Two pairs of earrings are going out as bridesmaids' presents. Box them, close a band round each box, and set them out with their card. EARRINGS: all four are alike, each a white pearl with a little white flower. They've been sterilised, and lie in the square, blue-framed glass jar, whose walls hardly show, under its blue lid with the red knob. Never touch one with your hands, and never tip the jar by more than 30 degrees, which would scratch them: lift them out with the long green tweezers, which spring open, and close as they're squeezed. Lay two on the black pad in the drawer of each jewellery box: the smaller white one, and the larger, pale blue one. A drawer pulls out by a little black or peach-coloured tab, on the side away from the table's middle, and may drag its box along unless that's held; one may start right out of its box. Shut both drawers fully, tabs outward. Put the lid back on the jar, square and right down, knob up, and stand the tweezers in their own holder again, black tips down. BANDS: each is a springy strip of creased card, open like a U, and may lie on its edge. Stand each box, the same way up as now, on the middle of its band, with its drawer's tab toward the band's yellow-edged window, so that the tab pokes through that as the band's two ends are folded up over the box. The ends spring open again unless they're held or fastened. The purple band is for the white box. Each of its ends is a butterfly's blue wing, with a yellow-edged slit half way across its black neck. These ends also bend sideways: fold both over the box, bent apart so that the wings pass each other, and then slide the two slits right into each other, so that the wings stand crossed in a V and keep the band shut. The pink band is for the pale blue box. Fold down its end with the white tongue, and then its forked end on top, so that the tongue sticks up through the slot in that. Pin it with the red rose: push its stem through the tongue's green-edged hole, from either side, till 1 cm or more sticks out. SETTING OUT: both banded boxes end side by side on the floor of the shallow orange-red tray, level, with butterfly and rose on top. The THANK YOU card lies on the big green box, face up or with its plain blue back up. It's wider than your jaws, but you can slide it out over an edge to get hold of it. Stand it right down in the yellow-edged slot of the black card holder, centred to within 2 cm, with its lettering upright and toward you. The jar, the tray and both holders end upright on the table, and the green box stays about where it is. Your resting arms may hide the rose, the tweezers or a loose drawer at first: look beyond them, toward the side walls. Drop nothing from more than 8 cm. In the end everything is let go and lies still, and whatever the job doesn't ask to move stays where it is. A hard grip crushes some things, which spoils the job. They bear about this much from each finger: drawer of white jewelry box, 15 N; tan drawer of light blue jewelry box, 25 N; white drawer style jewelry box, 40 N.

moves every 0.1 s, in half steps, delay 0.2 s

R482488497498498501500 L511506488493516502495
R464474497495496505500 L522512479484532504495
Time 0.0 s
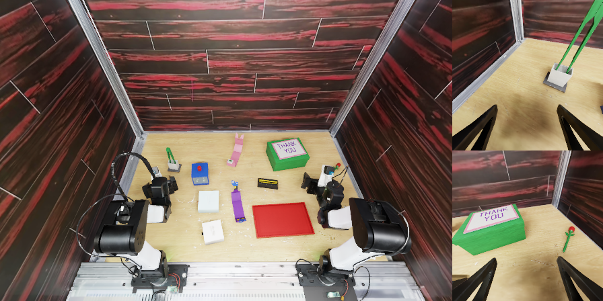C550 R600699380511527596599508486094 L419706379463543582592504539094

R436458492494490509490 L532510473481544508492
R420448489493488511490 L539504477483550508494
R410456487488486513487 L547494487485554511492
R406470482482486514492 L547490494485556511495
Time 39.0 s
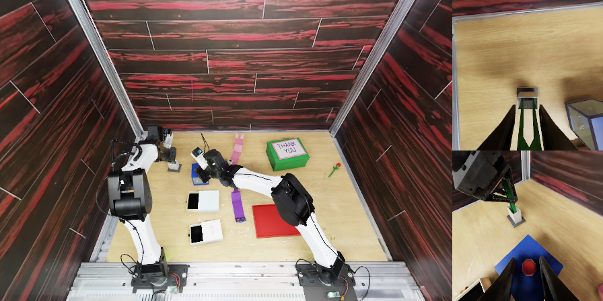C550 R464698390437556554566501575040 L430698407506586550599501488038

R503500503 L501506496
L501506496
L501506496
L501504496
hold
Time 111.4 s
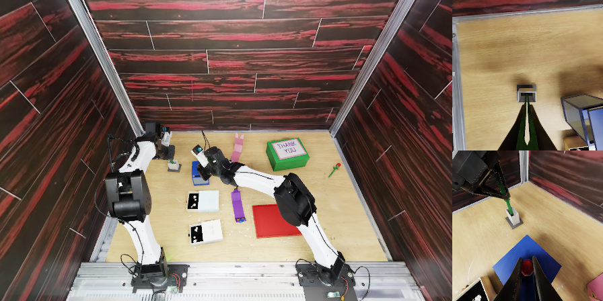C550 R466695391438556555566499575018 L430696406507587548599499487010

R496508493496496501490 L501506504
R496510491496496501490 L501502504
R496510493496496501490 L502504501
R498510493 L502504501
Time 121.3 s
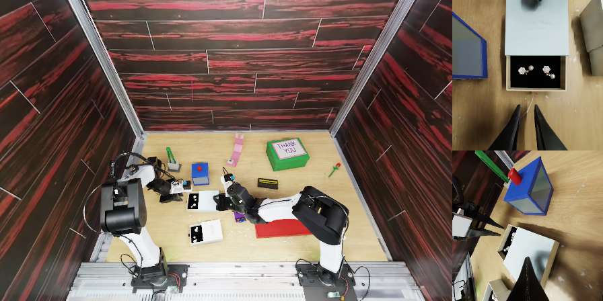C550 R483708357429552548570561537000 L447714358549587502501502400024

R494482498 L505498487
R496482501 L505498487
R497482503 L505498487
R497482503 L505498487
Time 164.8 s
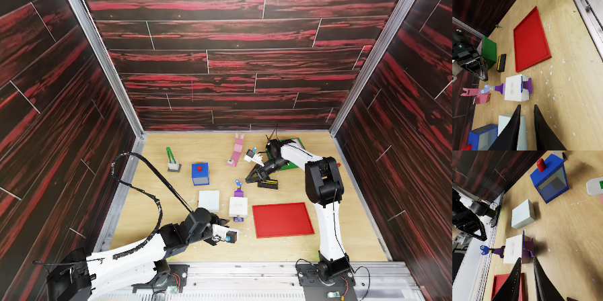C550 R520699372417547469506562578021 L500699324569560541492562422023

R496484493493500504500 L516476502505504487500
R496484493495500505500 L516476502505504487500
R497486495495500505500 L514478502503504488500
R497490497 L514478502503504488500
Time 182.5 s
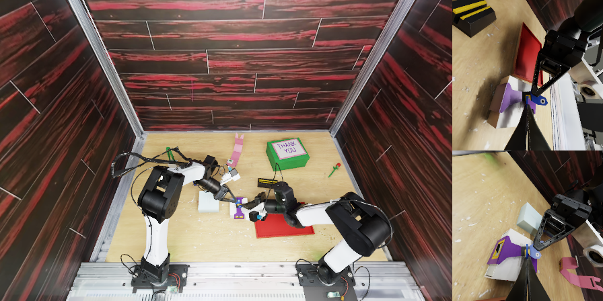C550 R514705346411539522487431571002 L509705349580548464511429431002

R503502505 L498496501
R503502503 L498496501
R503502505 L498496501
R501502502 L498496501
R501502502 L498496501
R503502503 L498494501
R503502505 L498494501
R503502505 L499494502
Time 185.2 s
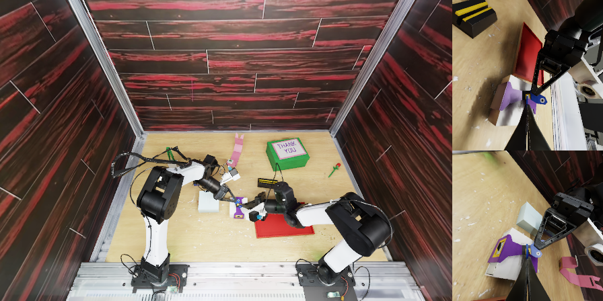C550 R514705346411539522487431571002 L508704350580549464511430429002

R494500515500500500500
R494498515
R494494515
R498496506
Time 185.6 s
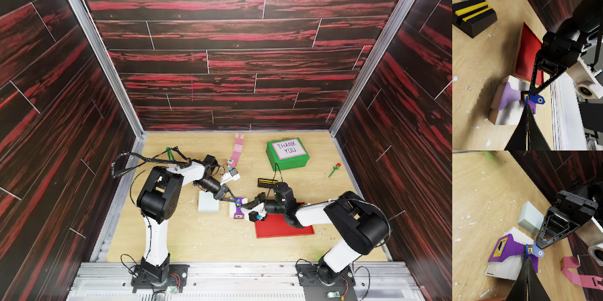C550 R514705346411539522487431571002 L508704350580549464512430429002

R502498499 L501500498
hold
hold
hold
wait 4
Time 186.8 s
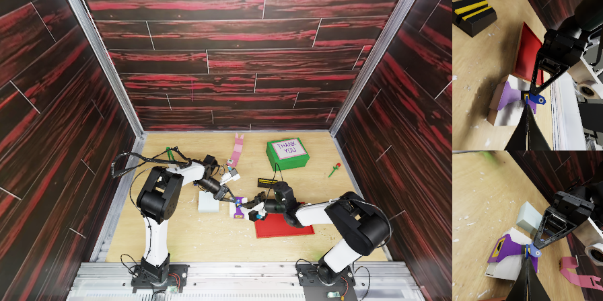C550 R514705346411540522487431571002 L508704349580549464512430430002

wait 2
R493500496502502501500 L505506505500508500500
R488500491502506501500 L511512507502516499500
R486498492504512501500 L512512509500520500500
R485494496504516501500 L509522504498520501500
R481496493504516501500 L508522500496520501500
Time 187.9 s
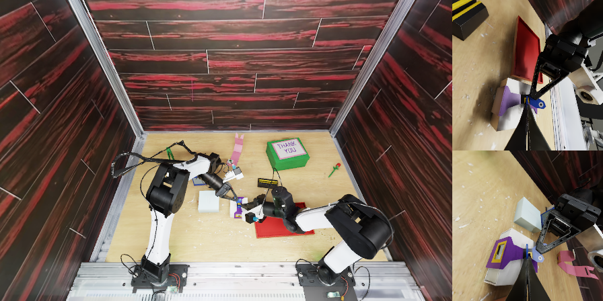C550 R514706346415541535495429571002 L510704351574550454503430429002

R475494491498526501500 L512514495500532500500
R476500490498522501500 L513512491498528499500
R478506488498516501500 L515510491496524499500
R478506488499512502500 L517510490494522498500
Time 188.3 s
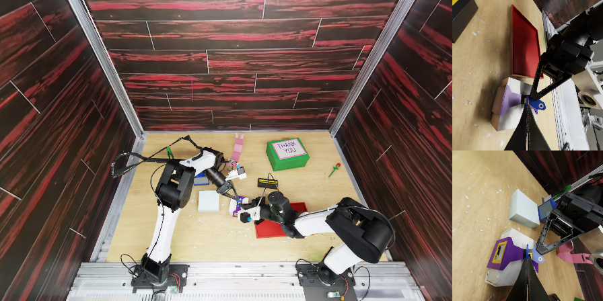C550 R513706347424543548506430571002 L510705352564553445494431427002

R479506486500510500500 L518512488492520498500
R477506486 L516512486490514497500
R477504484 L516512486490508497500
R482498491501496504500 L514504485490502499500
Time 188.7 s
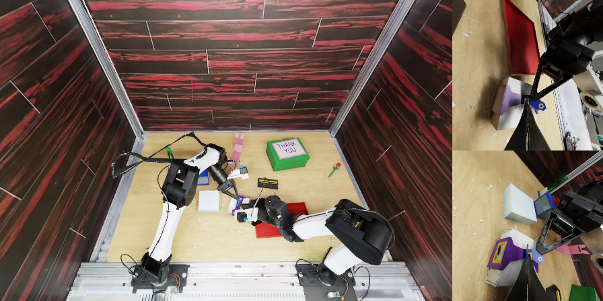C550 R513706347428543555511430570002 L510705353560553440488432428002

R486490496501496504500 L512494485489500501500
R486490496 L512496485489500501500
R485490496 L512496485490500499500
R485490496501496504500 L512496485490500499500
R485490496501496504500 L512496485489500501500
R485490496501496504500 L512496485490500499500
R485490496501496504500 L512496485490500499500
R485490496503496505500 L512496485490500499500
R486490496503496505500 L512496485490500499500
R486490496 L512496485490500499500
R486492496 L512496485490500499500
R486490496 L512496485490500499500
R486490496503496503500 L510496486490500499500
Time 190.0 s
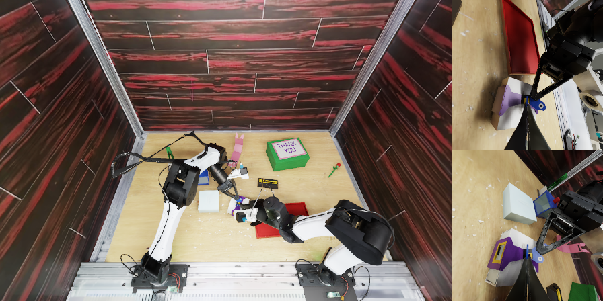C550 R512707347428543555512430571002 L510705352559553440489431428002

R486490496503496503500 L510496486490500499500
R486490496503496503500 L510496486490500499500
R486490496503496503500 L510496486490500499500
R486490496503496503500 L510496486490500499500
R486490496503496503500 L510496486490500499500
R486490496 L510496486490500499500
R486490496503496503500 L510496486490500499500
R486490496503496503500 L510496486490500499500
R487496493503480503500 L508494492491486496500
R489502487503464503500 L507492498490472489500
R490498491505454503500 L504490501493462488500
R495496503505454503500 L497482520505460487500
R502496509505458503500 L493482525509460488500
R505494512505460503500 L490482530509458488500
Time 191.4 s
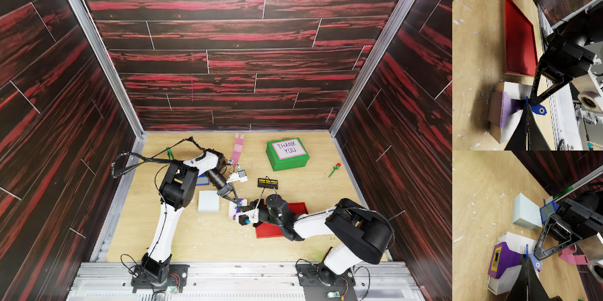C550 R511707344418542539499432573002 L510706348567549444497426433002

R507496514506474502500 L491484533509468488500
R504500516506488500500 L493486535509478490500
R508500519504502499500 L492494529510488494500
R512500518504510499500 L488500522511494499500
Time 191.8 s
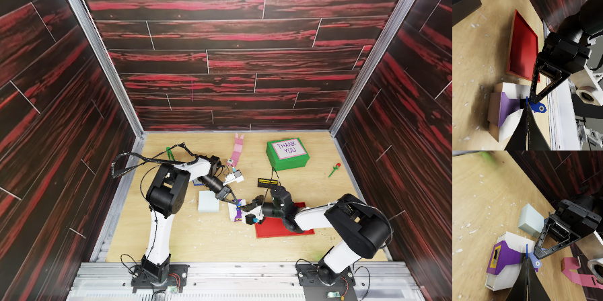C550 R512705344412540525489431571002 L510705348576547454506425434002

R510500517502510501500 L486498521513496499500
R510498517504510501500 L486498521513496499500
R510498517504510501500 L486496521513496499500
R510498517504510501500 L486498521515496500500
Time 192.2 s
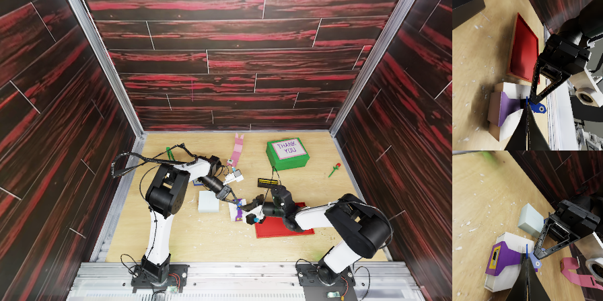C550 R512705344412540525489431571002 L510705348576547455507425435002

R510500517502510499500 L486498521515496500500
R510500517502510499500 L486498521515498498500
R510500517502510499500 L486498521515498498500
R510500517502510499500 L486498521515498498500
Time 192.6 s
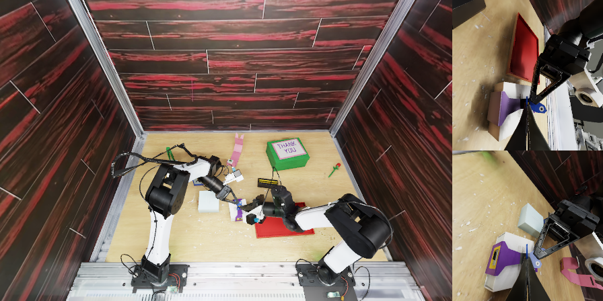C550 R512705344412540525489430571002 L510705348576547455508424435002

R510500517502510499500 L486498521515498498500
R510500517502510499500 L486498521515498498500
R508500517502508501500 L486498521515498498500
R509500515502508501500 L489498520515498500500
R505500512502506501500 L490498516511498499500
R504502507 L491502512508498502500
R503504503 L494504509
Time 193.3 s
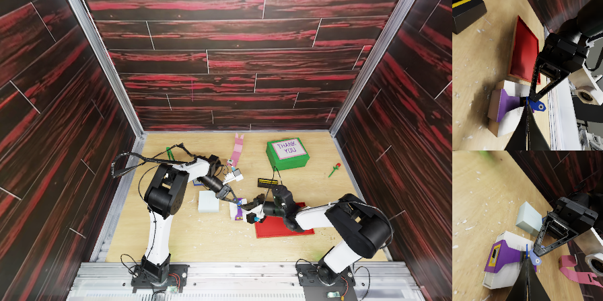C550 R513705345412539528491430571002 L510704349577547457506427432002

R501504502 L494504509
L492504506
L492504506
L492504506
L494506507
L494504507
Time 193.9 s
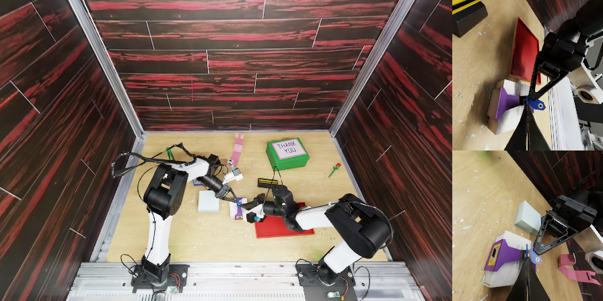C550 R513705346412539528491430571002 L510704349577548457506428431002

L494504507
L494506507
L494506507
L494504507
L494506507
L494506507
L494506507
L495506505
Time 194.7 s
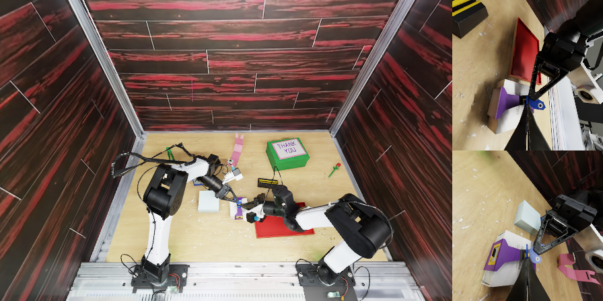C550 R513705346412539529492429570002 L510704349577548457506428431002

L495504505
L495504505
L495504505
L495504505
L495504505
L495504505
L495504505
L495504503
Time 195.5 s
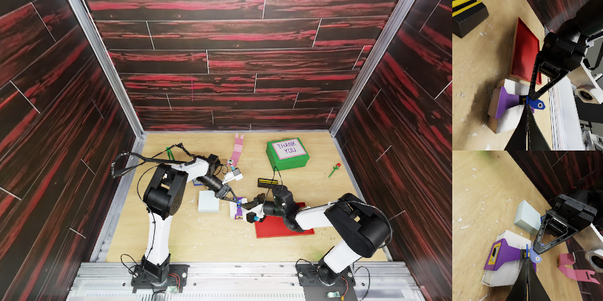C550 R513705346413539529492429570002 L510704349577548458506428431002

L495504503
L498502501
hold
hold
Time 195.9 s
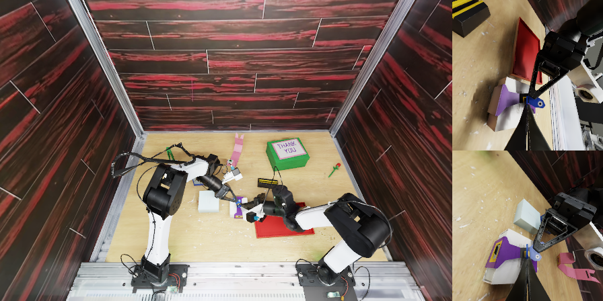C550 R514705346413539529492429570002 L509704350577549458507429430002

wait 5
R496494491 L501506504498504499500
R492488483501498502500 L503512505498506499500
R492488483501500502500 L502512507498508499500
R493488486 L504514507496508499500
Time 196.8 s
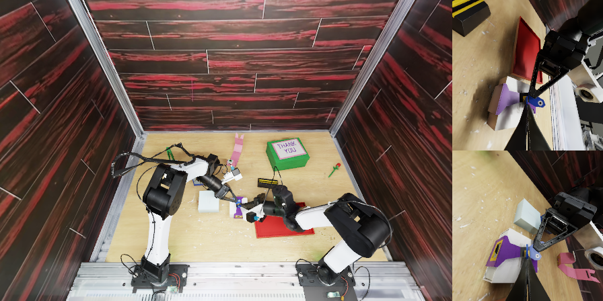C550 R514705346413539530492430571002 L509704350576549458507429430002

R491490485499504502500 L510516501496510501500
R490490489499508502500 L514514493496514501500
R490488489499510502500 L515514491496516499500
R490488491501510502500 L514514495496516499500
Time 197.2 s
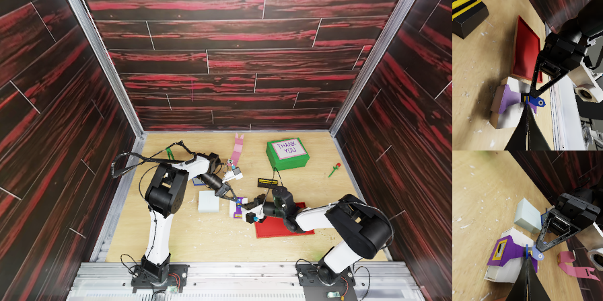C550 R514705346414540532494430571002 L509704350574550455505429430002

R490488489501508502500 L514514495496516499500
R488488491501508502500 L514514493496516499500
R490488489 L512514493496512499500
R490488489 L510514492496508499500
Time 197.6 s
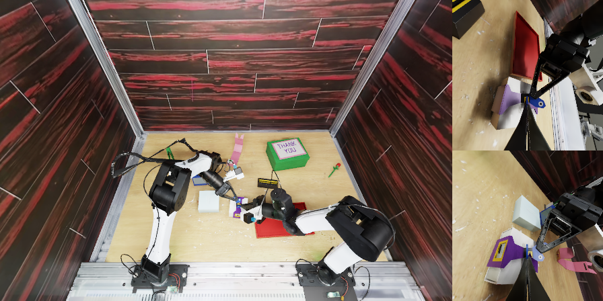C550 R513705346417541538498430571002 L510704351571550451501429429002

R495492495 L505508497496502499500
R499496502501502502500 L501502502498498499500
hold
L504502499
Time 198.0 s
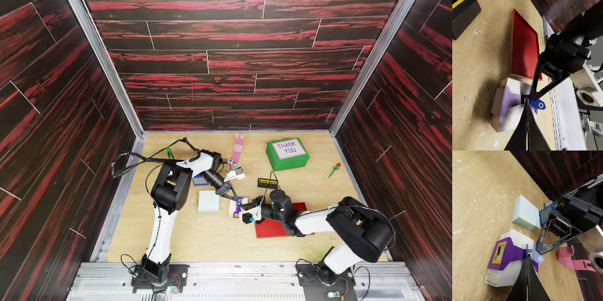C550 R513705346417541539499430571002 L510704351571551450501429429002

R497496497 L505502497
R497496497 L505502497
R498496499 L505502497
L505502497
L505502497
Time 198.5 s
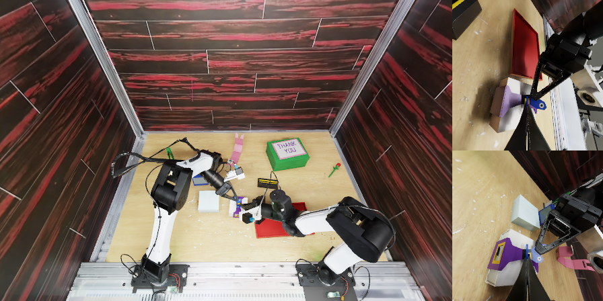C550 R513705346417541539499430571002 L510704351571551451501430429002

L505502497
L505502497
L502502499
L502502499
L506504500495502495500
L509506498491502494500
L509498498494500492500
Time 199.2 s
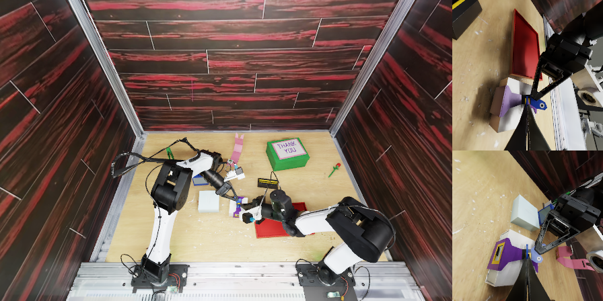C550 R513705346417540539500429571002 L510704351571550451501429429002

R499500502 L507494498495498495500
R493502494 L508506494496506499500
R488502489496502499500 L511518488495512503500
R488494491498504499500 L511518490495514503500
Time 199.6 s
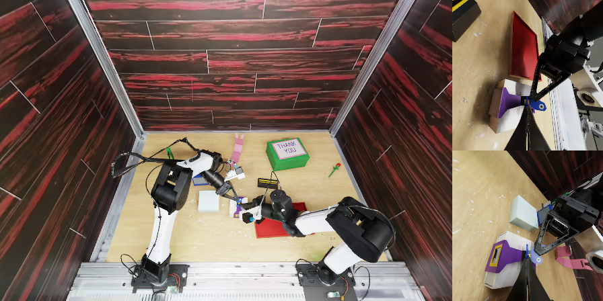C550 R513705346417539540500429570002 L510704351571549450500429430002

R487486493499506502500 L510518492496516501500
R491486494499506502500 L507514496496514499500
R493488494499508504500 L507512496498514499500
R494488492 L506512493498510499500
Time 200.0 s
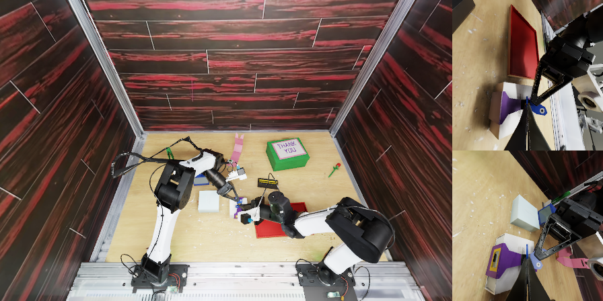C550 R512705346419541543502429571002 L511705350568550446497428430002

R496488493 L506512493498508499500
R498492499499500502500 L502504499499502498500
R503498505500500500500 L497498505501498498500
R503498505 L497498505
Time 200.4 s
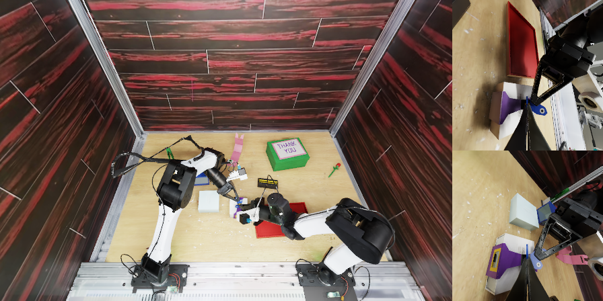C550 R512705346420541545504430571002 L511705350566550445496429430002

R501498502
hold
hold
hold
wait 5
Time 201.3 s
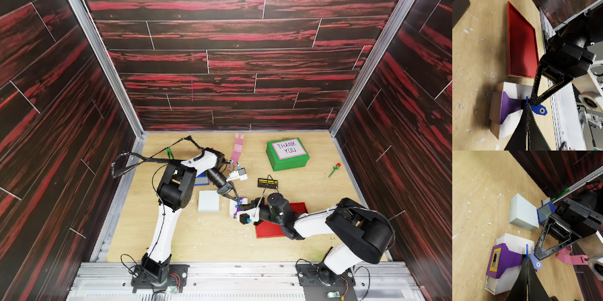C550 R512705346420541544503430571002 L511705350566550445496429430002

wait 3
R497500503499502498514 L500498500501500498490
R497502505497502497514
R494490509500502500508
R489478512507500506500
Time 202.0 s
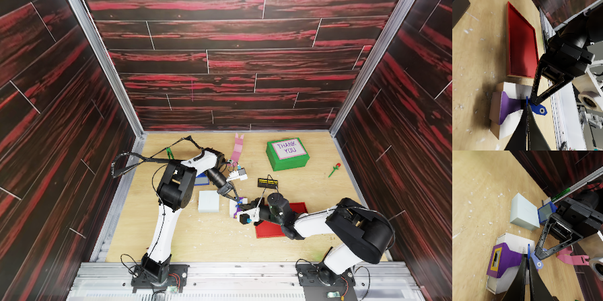C550 R512706346421542543502430572015 L511705350567550445496429430001

R492478492503500503500
R495480472498498501500
R496474466
R499478465
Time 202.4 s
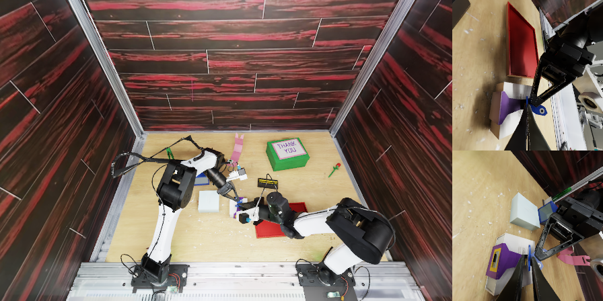C550 R511703345420541543502430571015 L511705350567550445495429430001

R504488470495504497500
R505494474495506495500
R526494480495504495500 L502498501500500500517
R545492485497502495500 L502498501500500500517
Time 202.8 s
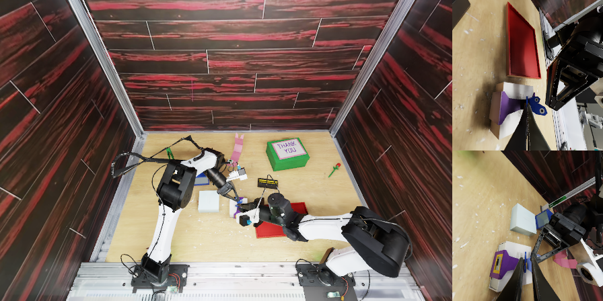C550 R510698341419541542501430571015 L511705350567550445495429430003

R563492488 L500498500500500500513
R571492488
R547504485495498495500 L504488507500494494500
R523514483495494495500 L510478517498490485500
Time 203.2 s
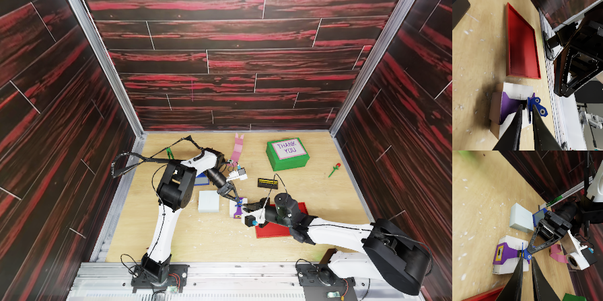C550 R519693340419539544504429570015 L511704350567550445495429430017

R506522491495498495500 L508472523497486481500
R503518505497504497500 L508470525497486481500
R504514507 L506470524498486483500
R504512507 L507468522498486483500
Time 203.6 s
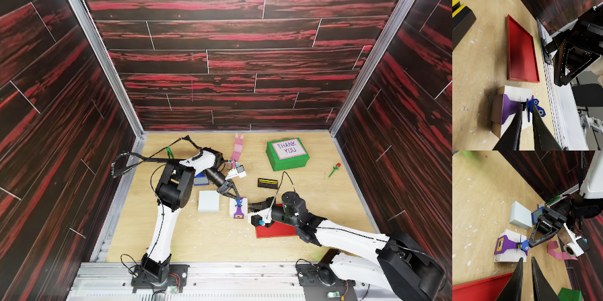C550 R520694339419541543502429571015 L512701353574543449493429430017

R504504507 L485468517501492490500
R504504507 L463466513501496496500
R504504507 L444468508
R504504507 L437466504
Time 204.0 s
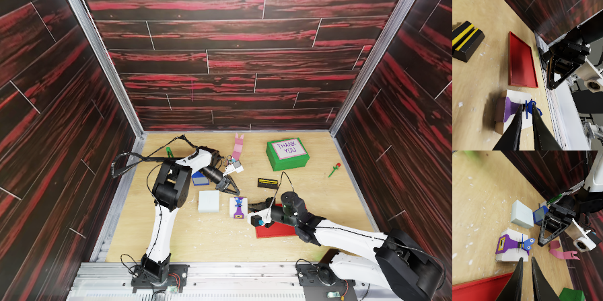C550 R520694339419541542501430571015 L509697356579539453493429429017

R504504507 L457474497
R504504507 L477482492501506504500
R503504505 L493498486500506506500
R503504503 L495506486498504508500
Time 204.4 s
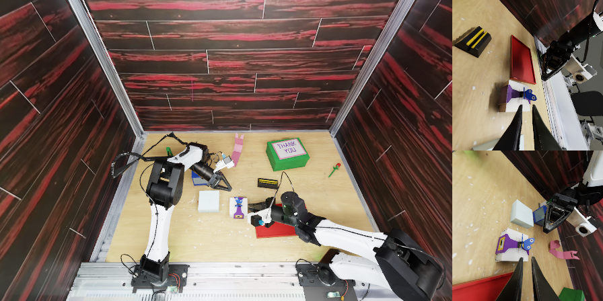C550 R520694340420541543502430571015 L502693358581537455493429430017

L497508487498504508500
L497510489497504510500
L498510491500506508500
L498510491500506508500
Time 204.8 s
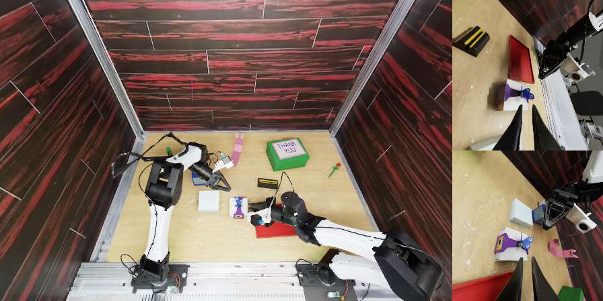C550 R521694340420541544503429571015 L502693357581537455493429430017

L500510492500506508500
L500510492500506508500
L498510493500504508500
L498510493500504508500
